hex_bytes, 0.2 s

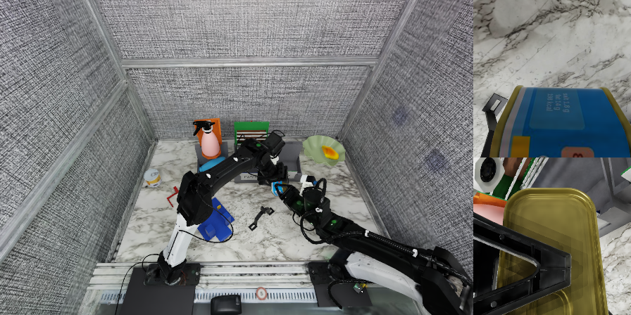R 164 679 422, -51 30 81, 50 87 0, 53. L 161 674 452, 50 87 -1, 86 -49 -16, 69. Camera 856, -1 75 66, 100 2 0

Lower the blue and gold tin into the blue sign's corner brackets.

800800800800800800DF17FA80D7EE800800800B48
